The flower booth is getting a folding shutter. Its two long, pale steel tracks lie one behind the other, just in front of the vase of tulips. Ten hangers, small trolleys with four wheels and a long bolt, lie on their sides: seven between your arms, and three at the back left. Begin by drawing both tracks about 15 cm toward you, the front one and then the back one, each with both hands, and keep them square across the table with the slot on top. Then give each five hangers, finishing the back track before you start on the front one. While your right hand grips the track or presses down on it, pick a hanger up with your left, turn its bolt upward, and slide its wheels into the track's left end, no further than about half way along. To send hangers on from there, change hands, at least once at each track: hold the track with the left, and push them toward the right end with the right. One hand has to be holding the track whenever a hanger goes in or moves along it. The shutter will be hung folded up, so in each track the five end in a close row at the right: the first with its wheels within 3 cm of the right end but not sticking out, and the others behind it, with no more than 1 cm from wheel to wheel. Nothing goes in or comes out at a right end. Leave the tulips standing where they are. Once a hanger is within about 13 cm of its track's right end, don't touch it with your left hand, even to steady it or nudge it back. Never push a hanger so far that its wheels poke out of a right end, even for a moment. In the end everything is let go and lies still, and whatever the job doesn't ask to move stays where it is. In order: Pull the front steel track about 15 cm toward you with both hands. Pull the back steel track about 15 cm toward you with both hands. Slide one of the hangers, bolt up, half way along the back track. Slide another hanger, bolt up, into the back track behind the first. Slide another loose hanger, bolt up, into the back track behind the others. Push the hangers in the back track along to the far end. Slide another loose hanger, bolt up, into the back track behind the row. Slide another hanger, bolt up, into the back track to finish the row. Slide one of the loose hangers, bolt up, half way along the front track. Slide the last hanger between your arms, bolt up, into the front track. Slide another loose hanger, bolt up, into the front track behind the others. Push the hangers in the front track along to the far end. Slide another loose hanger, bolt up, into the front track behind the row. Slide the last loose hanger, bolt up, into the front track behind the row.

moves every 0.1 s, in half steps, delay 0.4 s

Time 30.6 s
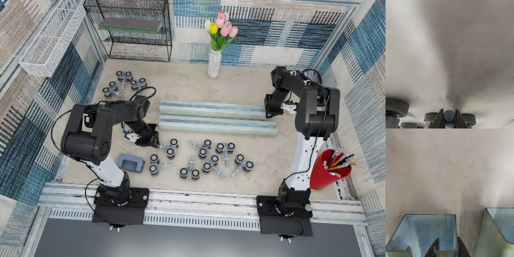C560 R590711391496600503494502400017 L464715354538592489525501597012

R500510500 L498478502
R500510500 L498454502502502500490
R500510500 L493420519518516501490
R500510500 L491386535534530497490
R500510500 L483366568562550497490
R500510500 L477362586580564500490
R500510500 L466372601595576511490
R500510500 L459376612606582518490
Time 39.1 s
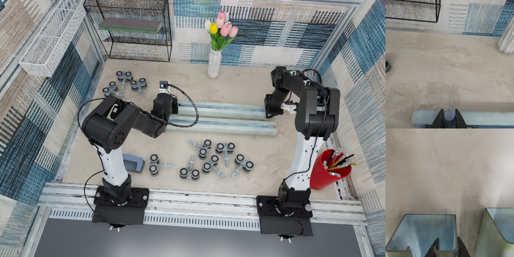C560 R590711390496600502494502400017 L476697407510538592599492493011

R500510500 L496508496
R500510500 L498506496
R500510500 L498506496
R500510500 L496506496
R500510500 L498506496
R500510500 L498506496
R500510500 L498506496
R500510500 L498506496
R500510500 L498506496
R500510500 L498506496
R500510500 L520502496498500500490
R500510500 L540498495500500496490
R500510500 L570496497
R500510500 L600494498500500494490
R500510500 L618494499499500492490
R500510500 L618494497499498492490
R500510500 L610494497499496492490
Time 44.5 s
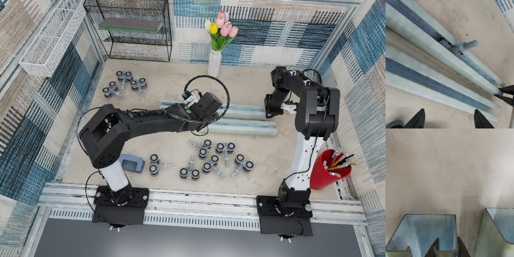C560 R590711390496600502494502400017 L517687373531576557570441540050

R500510500 L447552418448482504500
R500510500 L457544437465494509500
R500510500 L466530451477500508500
R500510500 L469522458481502508500
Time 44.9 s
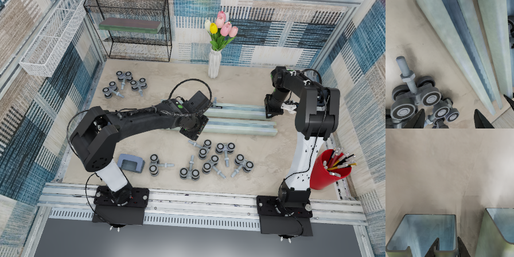C560 R590711390496600502494502400017 L509693360533590527548459578050

R500510500 L469522458481502508500
R500510500 L469522460481504508500
R500510500 L469522460483504507500
R500510500 L469522460483504507500
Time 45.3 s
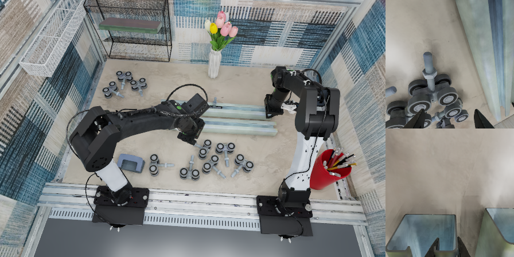C560 R590711390496600502494502400017 L507696356532593520543467584050

R500510500 L473516466485504507500
R500510500 L482506477490502505500
R500510500 L489502487494502502500
R500510500 L493502492
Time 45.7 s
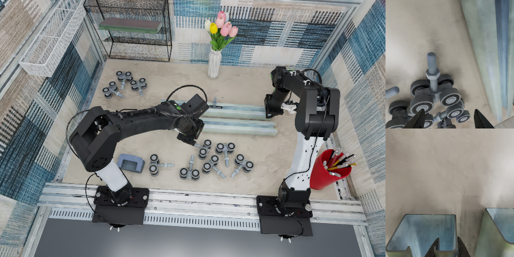C560 R590711390496600502494502400017 L506698355531593517543470585050

R500510500 L496502496
R500510500
R500510500
R500510500
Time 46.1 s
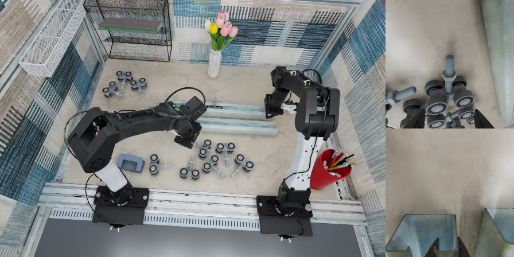C560 R590711390496600502494502400017 L503699352530595512544475586050

R500510500 L501514512504504500493
R500510500 L500528522504506498493
R500510500 L496548530504508498485
R500510500 L497564538504508496489
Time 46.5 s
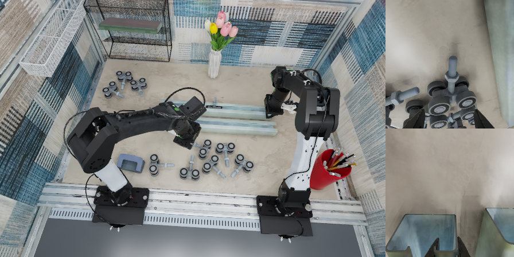C560 R590711390496600502494502400017 L503699351529595512544476586050

R500510500 L505572536504508498492
R500510500 L511570533504506496500
R500510500 L516552523504504496500
R500510500 L513540515502502498500
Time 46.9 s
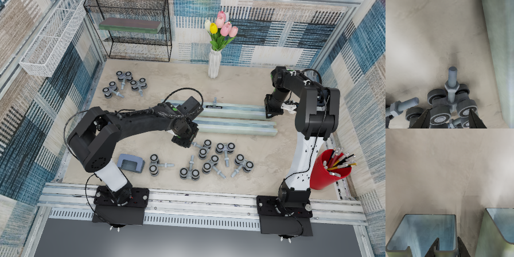C560 R590711390496600502494502400017 L500703354529595512546476586036

R500510500 L511524511
R500510500 L511516509
R500510500 L509512507
R500510500 L506510506
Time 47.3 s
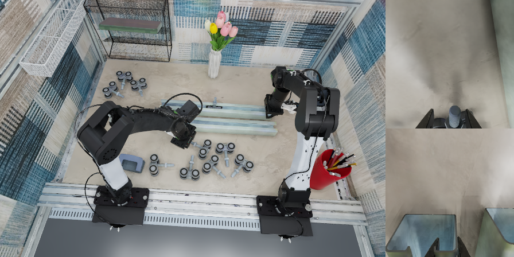C560 R590711390496600502494502400017 L499712357528595511547477585032

R500510500 L506512506
R500510500 L506512504
R500510500 L504510504
R500510500 L504504504
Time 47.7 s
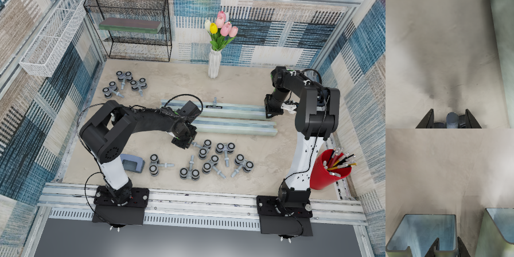C560 R590711390496600502494502400017 L500714357529595511548476585032

R500510500
R500510500
R500510500
R500510500
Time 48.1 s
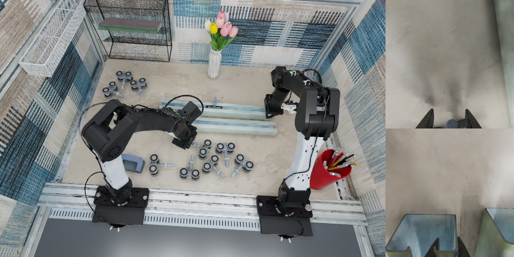C560 R590711390496600502494502400017 L500715358528595511548476585032

R500510500 L500498500500500500469
R500510500 L500498500500500500469
R500510500 L500498500500500500489
R500510500 L500498498500500500491
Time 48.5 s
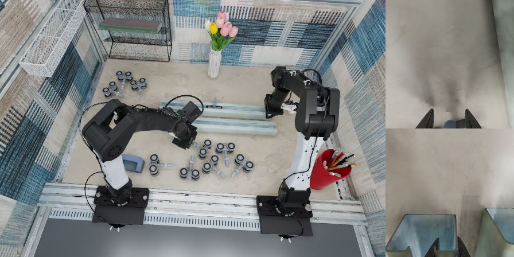C560 R590711390496600502494502400017 L500715358529595511548476585032

R500510500 L500498500500500500490
R500510500 L500498498500500500490
R500510500 L498476494
R500510500 L495452490
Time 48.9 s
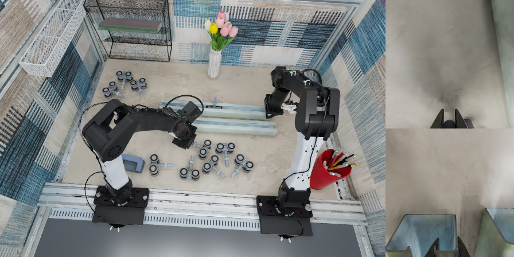C560 R590711390496600502494502400017 L500715358529595511548476585011

R500510500 L486416497506508496490
R500510500 L480382504513516491490
R500510500 L471356536532534477490
R500510500 L461348563550550468490
R500510500 L442360579562558469490
R500510500 L436374581572564474490
R500510500 L432392576579568482490
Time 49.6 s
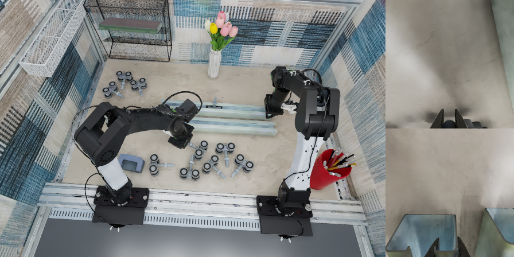C560 R590711390496600502494502400017 L496708356526596510552477582011

R500510500 L430400576585568487490
R500510500 L426400584596568494490
R500510500 L427396592606566500490
R500510500 L424400600615564511490
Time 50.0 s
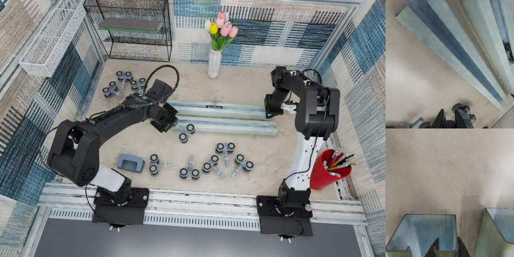C560 R590711390496600502494502400017 L482690369539588528562452562011

R500510500 L420404605624562520490
R500510500 L430416604625556530490
R500510500 L440428603625548538490
R500510500 L463446595616540541490
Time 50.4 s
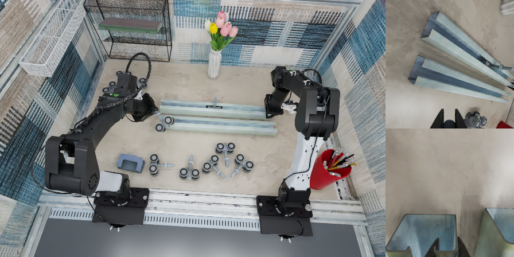C560 R590711390496600502494502400017 L463683380547576545574438528011

R500510500 L479450590610534544490
R500510500 L498450582606526544490
R500510500 L508448580604522546490
R500510500 L518446573600516544490
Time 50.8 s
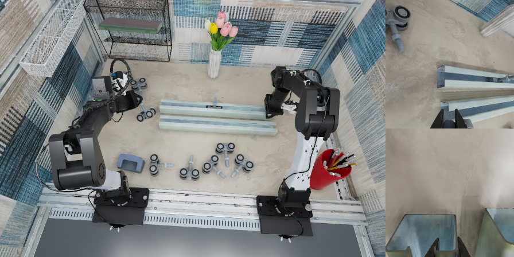C560 R590711390496600502494502400017 L447683392547559566584447487011

R500510500 L524444570596512545490
R500510500 L526444556579510534490
R500510500 L523446542562508523490
R500510500 L510436531547504514490
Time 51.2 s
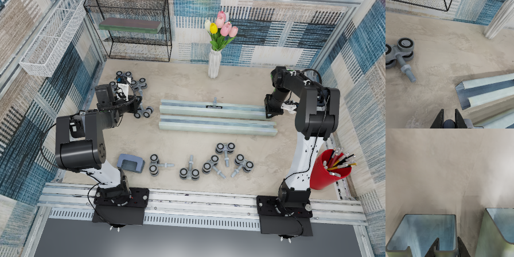C560 R590711390496600502494502400017 L445692400546546576589470465011

R500510500 L506436524539502511490
R500510500 L504436520535500507490
R500510500 L504436520535502505490
R500510500 L505436518532502503490
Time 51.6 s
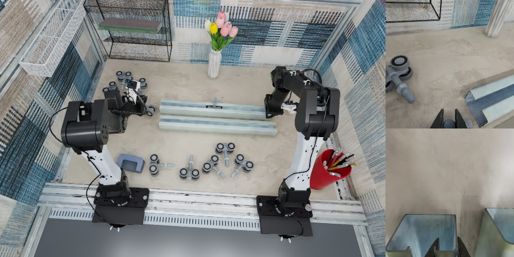C560 R590711390496600502494502400017 L449697405545537581589490455011

R500510500 L505436518532502503490
R500510500 L505438518530502504490
R500510500 L503442516528502504490
R500510500 L501450514524500502490
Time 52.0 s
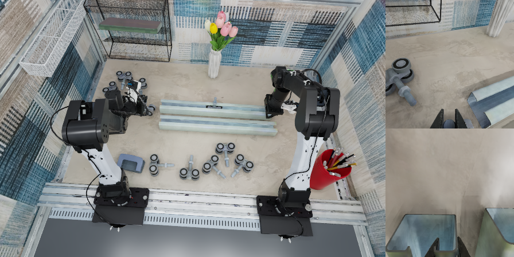C560 R590711390496600502494502400017 L449697405544536582589493455011

R500510500 L499456512520500502490
R500510500 L499464508516500501490
R500510500 L498472506512500501490
R500510500 L500480504508500501490
